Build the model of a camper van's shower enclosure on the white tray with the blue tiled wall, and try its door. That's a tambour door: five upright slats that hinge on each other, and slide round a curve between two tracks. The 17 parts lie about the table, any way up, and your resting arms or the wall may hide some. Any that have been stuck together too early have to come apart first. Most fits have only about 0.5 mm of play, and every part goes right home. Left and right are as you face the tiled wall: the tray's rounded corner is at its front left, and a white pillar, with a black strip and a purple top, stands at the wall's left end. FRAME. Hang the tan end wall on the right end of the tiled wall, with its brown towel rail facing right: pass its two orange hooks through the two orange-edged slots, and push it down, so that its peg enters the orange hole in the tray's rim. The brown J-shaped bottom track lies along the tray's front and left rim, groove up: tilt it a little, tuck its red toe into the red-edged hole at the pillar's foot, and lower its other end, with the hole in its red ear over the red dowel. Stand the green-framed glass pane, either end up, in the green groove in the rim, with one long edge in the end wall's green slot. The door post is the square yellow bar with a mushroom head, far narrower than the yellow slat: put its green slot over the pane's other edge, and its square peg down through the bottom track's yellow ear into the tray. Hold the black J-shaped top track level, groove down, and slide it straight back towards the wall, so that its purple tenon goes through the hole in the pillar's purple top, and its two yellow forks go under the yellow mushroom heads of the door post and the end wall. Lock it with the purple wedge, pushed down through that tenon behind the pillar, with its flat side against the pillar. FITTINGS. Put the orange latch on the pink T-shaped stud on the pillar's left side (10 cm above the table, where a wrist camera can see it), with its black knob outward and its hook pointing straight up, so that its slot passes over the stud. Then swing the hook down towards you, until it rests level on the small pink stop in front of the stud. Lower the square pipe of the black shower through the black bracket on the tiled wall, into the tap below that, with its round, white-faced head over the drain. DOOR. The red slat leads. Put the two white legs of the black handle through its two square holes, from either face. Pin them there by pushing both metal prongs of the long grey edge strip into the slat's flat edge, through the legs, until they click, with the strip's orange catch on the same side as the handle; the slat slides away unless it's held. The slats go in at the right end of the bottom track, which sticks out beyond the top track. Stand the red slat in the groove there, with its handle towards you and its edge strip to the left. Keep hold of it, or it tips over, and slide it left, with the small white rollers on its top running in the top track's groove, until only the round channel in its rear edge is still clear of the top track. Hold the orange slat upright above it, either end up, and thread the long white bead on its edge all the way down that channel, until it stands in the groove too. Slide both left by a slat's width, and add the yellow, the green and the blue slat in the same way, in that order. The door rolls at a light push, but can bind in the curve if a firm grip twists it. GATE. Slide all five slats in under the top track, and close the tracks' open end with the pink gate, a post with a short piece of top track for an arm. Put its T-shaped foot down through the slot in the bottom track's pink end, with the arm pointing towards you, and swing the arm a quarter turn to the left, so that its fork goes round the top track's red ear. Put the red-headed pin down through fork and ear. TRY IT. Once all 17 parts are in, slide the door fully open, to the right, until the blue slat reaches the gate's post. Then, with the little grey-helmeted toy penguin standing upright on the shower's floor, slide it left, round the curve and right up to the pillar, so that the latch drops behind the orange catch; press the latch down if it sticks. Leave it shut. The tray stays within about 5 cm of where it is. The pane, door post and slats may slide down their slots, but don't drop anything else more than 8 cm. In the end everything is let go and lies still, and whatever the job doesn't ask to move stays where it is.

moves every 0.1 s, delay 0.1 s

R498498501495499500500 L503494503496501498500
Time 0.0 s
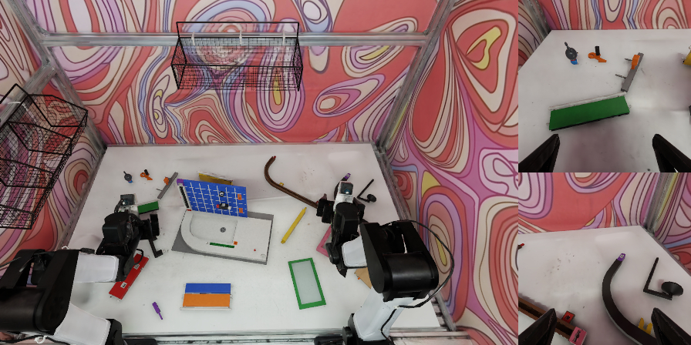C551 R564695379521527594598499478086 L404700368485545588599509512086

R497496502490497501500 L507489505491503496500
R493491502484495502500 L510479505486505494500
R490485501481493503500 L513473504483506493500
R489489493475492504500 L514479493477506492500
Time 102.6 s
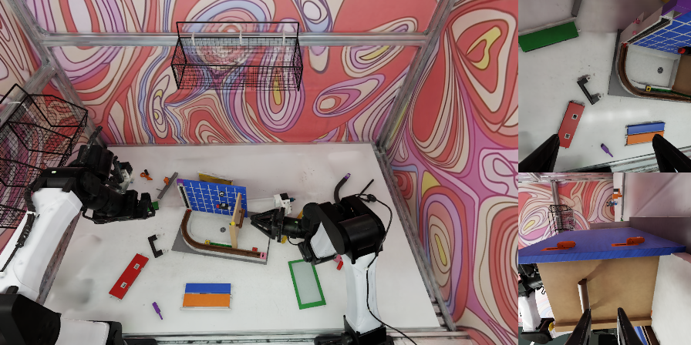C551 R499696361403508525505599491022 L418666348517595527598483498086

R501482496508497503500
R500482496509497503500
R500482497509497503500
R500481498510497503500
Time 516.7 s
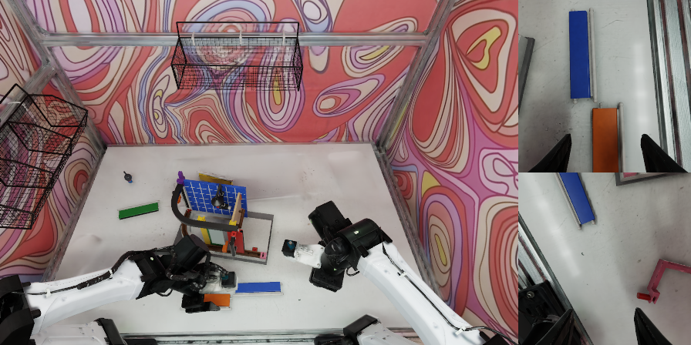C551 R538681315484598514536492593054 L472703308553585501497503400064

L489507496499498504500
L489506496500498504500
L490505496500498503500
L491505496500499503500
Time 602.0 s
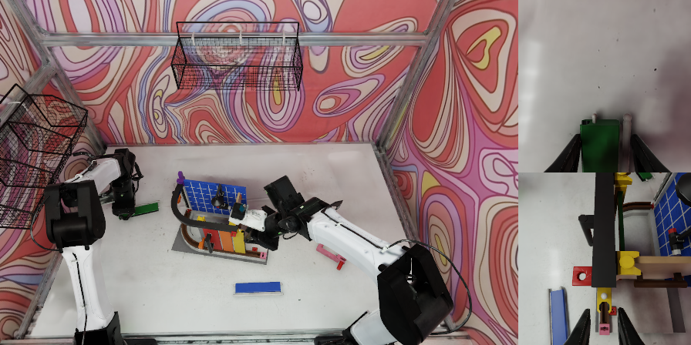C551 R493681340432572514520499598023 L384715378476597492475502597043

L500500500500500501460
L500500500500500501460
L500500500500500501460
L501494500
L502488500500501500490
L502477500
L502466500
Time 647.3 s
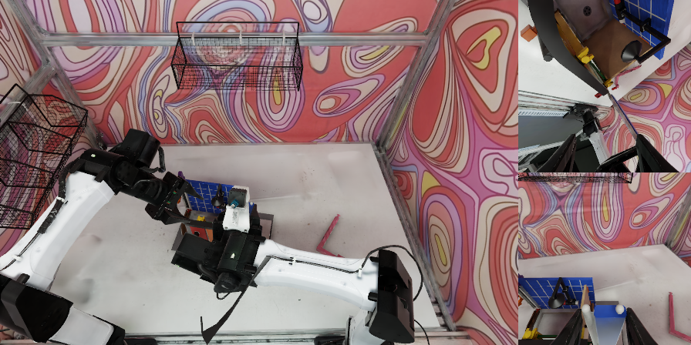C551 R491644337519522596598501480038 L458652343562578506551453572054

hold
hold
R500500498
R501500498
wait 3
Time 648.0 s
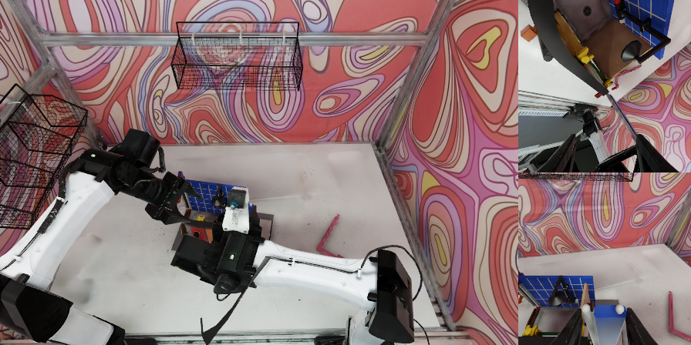C551 R491644337519523596598501480038 L458652343562578506551453572054

hold
R501501500
R500502500
R500504500
R500506500
R500507500
R500507500
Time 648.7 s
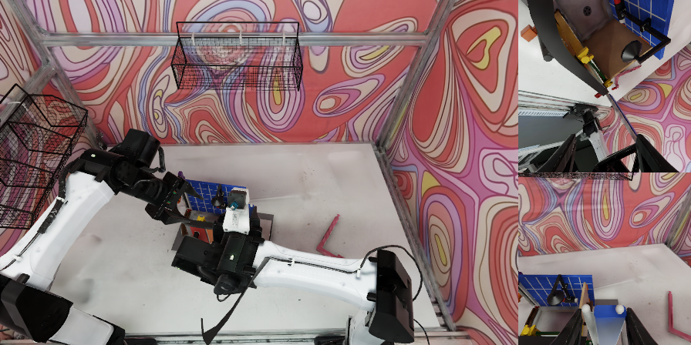C551 R491645337520523595598500480038 L458652343562578506551453572054

R500506500
R499506500
R499503500
hold
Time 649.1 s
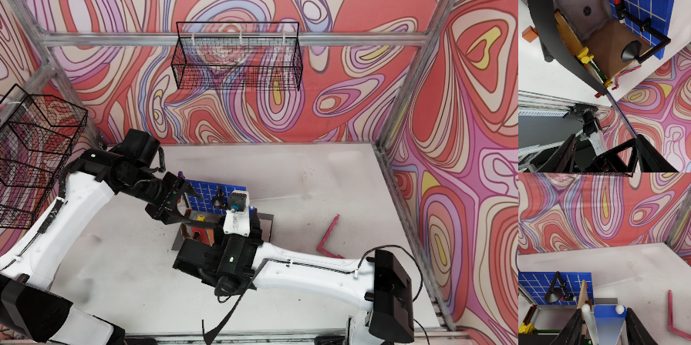C551 R491647337520523595598500480038 L458652343562578506551453572054

hold
hold
R500504500
R500508500
R501510500
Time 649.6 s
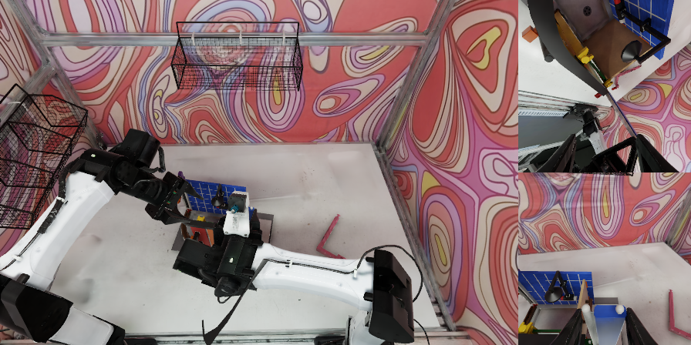C551 R491650337520523595598499480038 L458652343562578506551453572054

R501509500501501502500
R501509500
R501509500
R500512501
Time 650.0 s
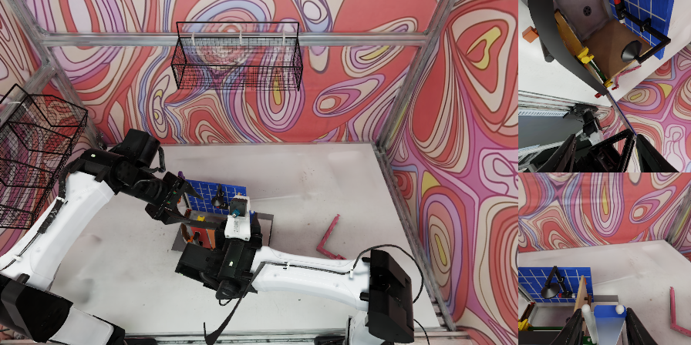C551 R492653337520523595598500479038 L458652343562578506551453572054

R500514501
R499516501
R499516501
R499516501
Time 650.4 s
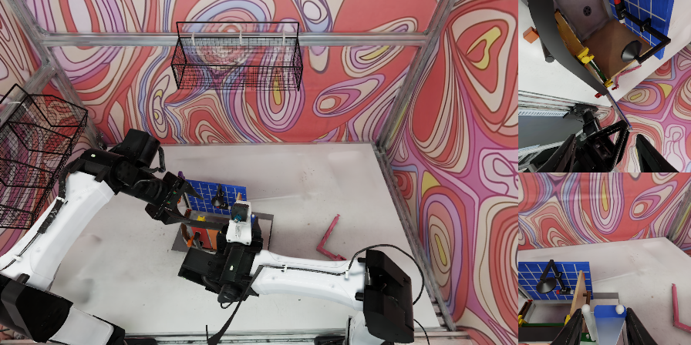C551 R492658337520523595598501479038 L458652343562578506551453572054

R498517502
R498517502
R498517502
R498516502
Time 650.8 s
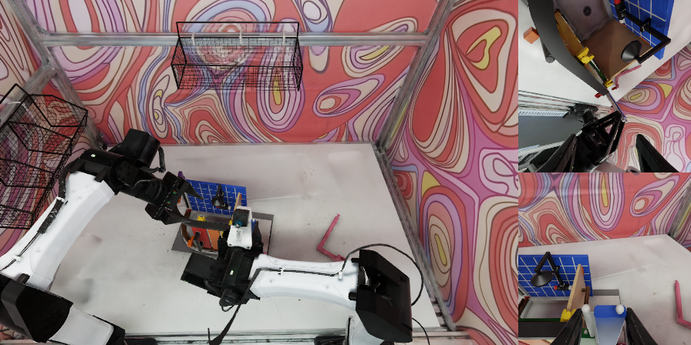C551 R492663337520523595598501479038 L458652343562578506551453572054

R498514502
R498512502
R498510502
R499510502
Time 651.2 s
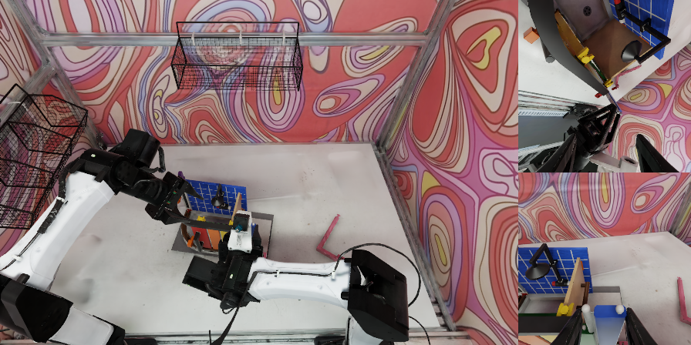C551 R492667337520523595598501479038 L458652343562578506551453572054

R499507502
R499507502
R499508502
R499507502
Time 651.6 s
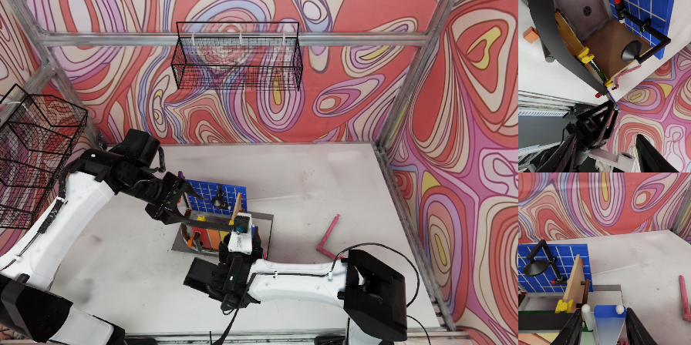C551 R492669337520523595598502479038 L458652343562578506551453572054

R499505502
R499502502
hold
hold
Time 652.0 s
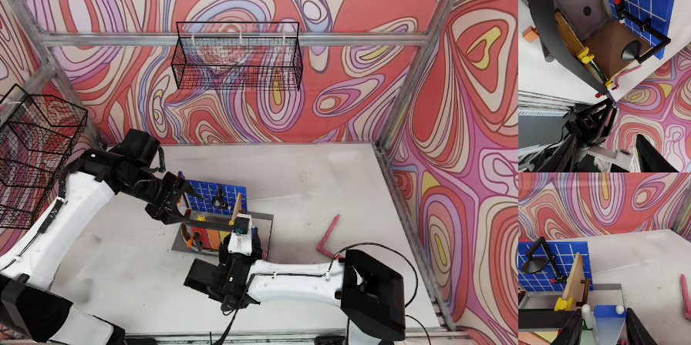C551 R492670337520523595598502479038 L458652343562578506551453572054

hold
hold
hold
hold
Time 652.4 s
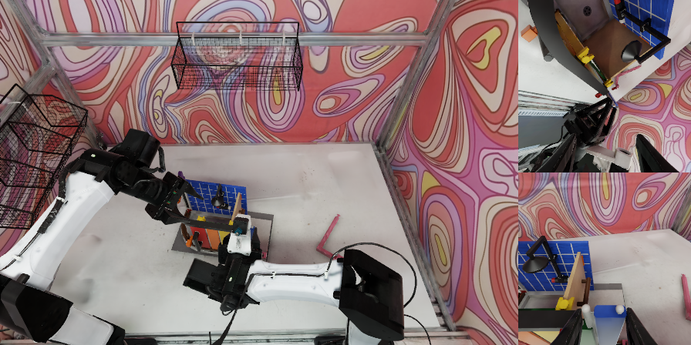C551 R491670337519523595598502480038 L458652343562578506551453572054

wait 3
R502500501
R503500503
R502500503
R502498503
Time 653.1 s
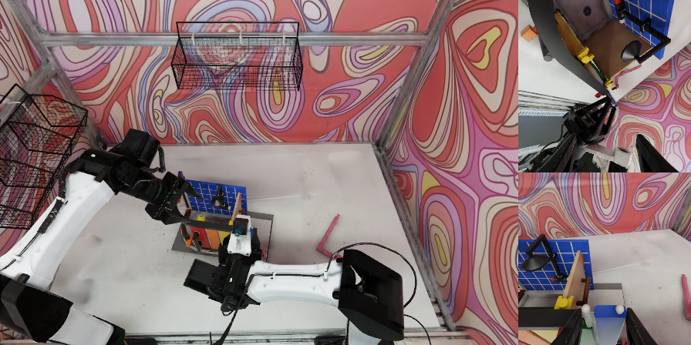C551 R491671337519522596598501480038 L458652343562578506551453572054

R502496502
R502496502
R502496502
R502496502
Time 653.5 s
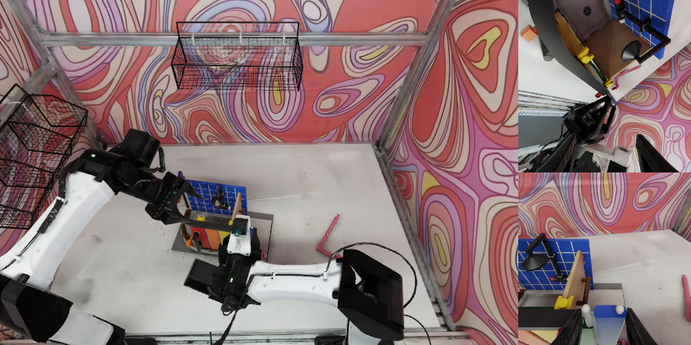C551 R491671337519522596598501480038 L458652343562578506551453572054

R502496501
R502497501
R501497500
R501497500
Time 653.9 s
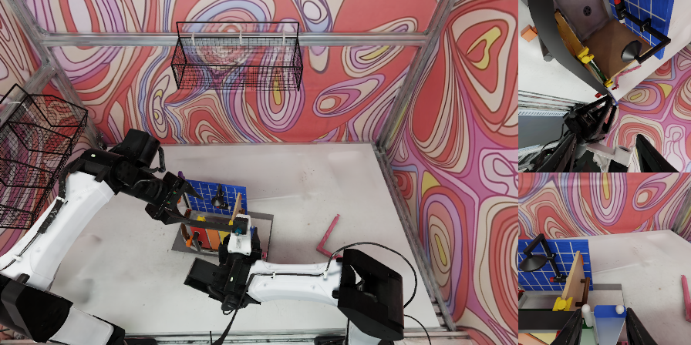C551 R492671338520522596598501480038 L458652343562578506551453572054

R501497500
R501497500
hold
hold
hold
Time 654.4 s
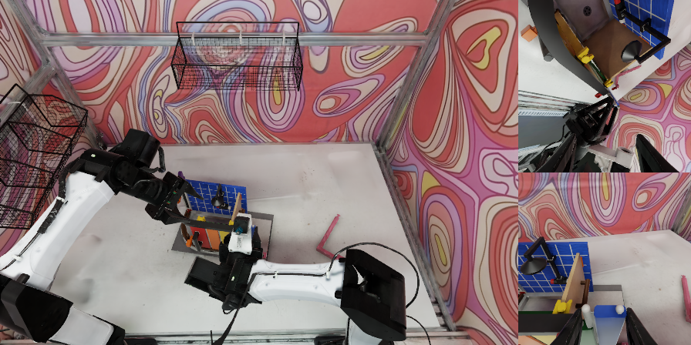C551 R492670338519522596598502480038 L458652343562578506551453572054

hold
R500500500500500500514
R500500500500500500509
hold
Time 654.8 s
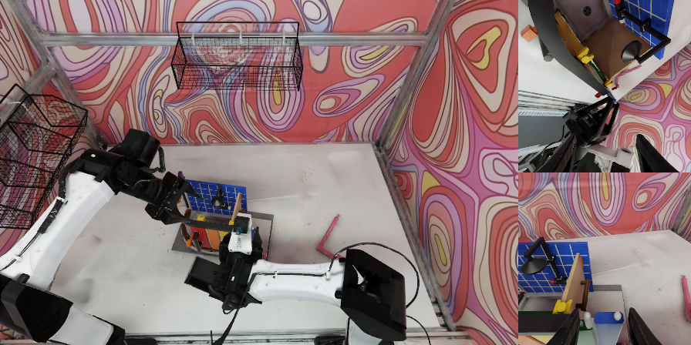C551 R492670338519522596598502480049 L458652343562578506551453572054

hold
hold
hold
R499499493
R498498485
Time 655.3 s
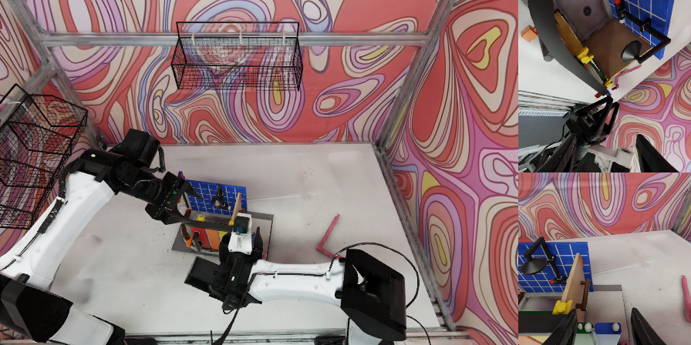C551 R492670337520522596598502480047 L458652343562578506551453572054

R503499480
R507501479
R512505481
R511503488
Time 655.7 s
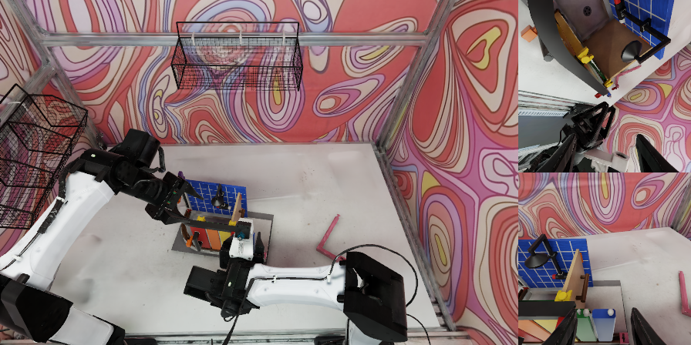C551 R493670332519524595598503479047 L458652343562578506551453572054

R511503489
R510502490
R509501489
R509500489
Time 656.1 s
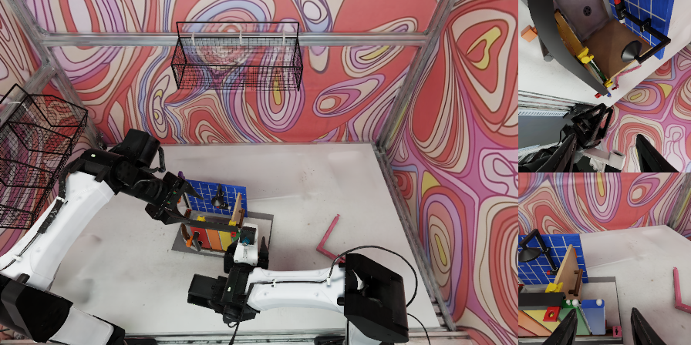C551 R496671330520524595598503479047 L458652343562578506551453572054

R509500489
R509501490
R508501491
R506500493
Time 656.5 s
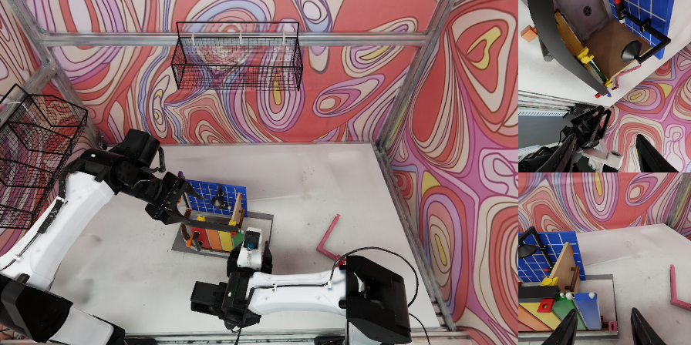C551 R498672328520524595598504478047 L458652343562578506551453572054

R504499495
R503498496502499498500
R502498496502498498500
R502499496502498498500
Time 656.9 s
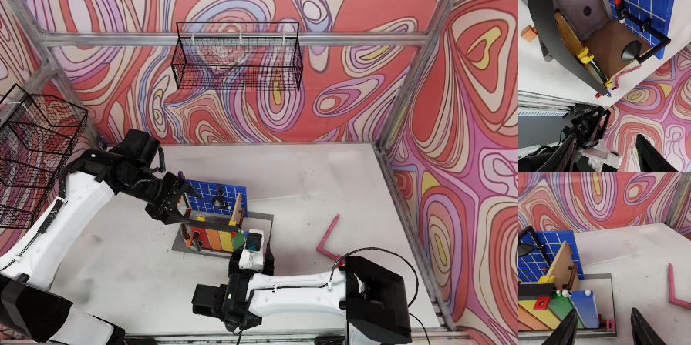C551 R499671327520524595598504478047 L458652343562578506551453572054

R501499497502498498500
R500499498
hold
hold
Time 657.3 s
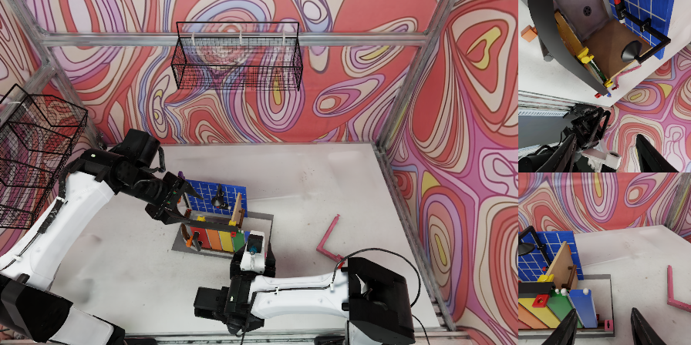C551 R499671327519522596598503480047 L458652343562578506551453572054

hold
hold
hold
R501508499495497500488
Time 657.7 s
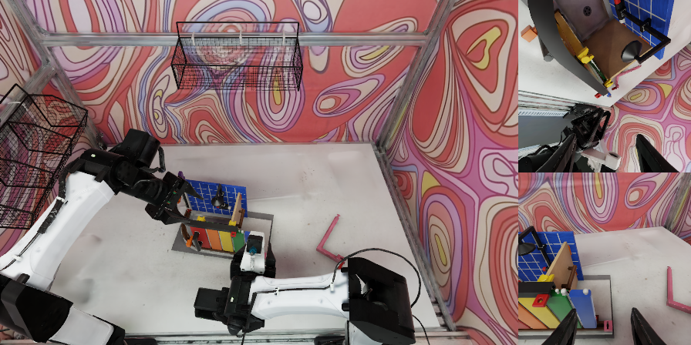C551 R499671327519522596598503480047 L458652343562578506551453572054

R503517499491494499488
R504527499487489499478
R500535499484485499483
R497539503484480499477
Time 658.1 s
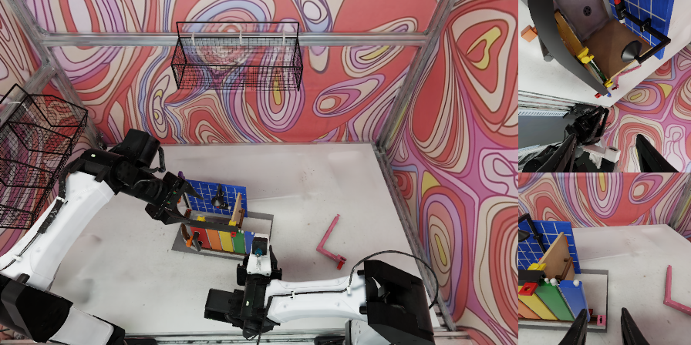C551 R505678325511530595599496490016 L458652343562578506551453572054

R494538508485478499486
R486528520490480504489
R477516528495482509500
R473506525498485510500
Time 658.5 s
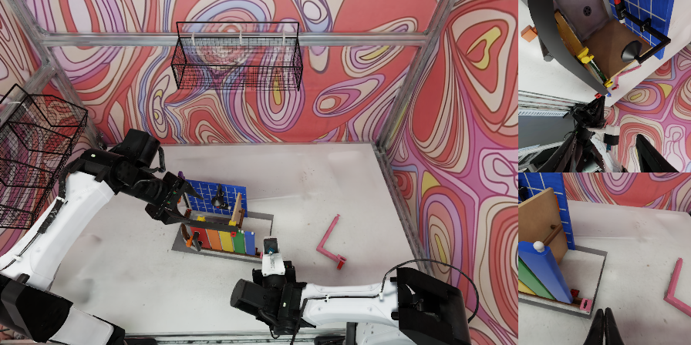C551 R509688330501539592600492502000 L458652343562578506551453572054

R469499519500488510500
R465494515501490510500
R468496511500493508500
R471497508500495507500
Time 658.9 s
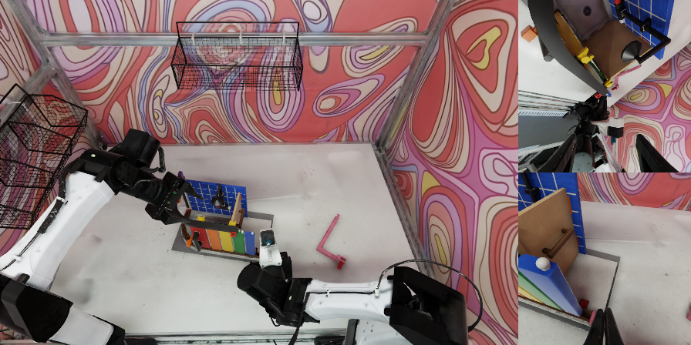C551 R504689334493539592599495510000 L458652343562578506551453572054

R472494507500496507500
R473493506500497507500
R478494505499497507500
R479496505499498506500
